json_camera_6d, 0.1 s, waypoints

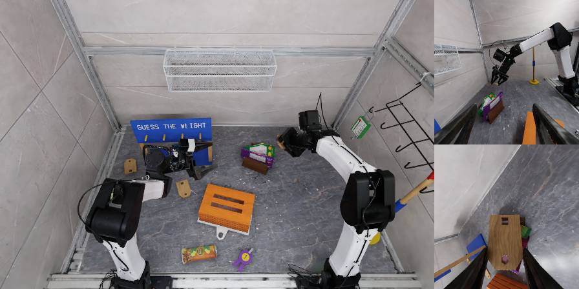R 275 -5 965, -28 6 96, 66 73 15, 51. L -20 36 789, 98 -22 0, 19 82 -54, 85. Camera 891, 1 -64 -77
{"right": {"position": [0.275, -0.005, 0.965], "rotation": [0.695, -0.677, 0.244, 0.663, 0.734, 0.146], "gripper": 0.051}, "left": {"position": [-0.020, 0.036, 0.789], "rotation": [-0.114, -0.525, -0.843, 0.186, 0.823, -0.537], "gripper": 0.085}}

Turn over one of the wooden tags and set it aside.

{"right": {"position": [0.239, 0.011, 0.919], "rotation": [0.718, -0.591, 0.368, 0.574, 0.802, 0.167], "gripper": 0.011}, "left": {"position": [-0.012, 0.048, 0.794], "rotation": [-0.062, -0.377, -0.924, 0.262, 0.887, -0.379], "gripper": 0.085}}
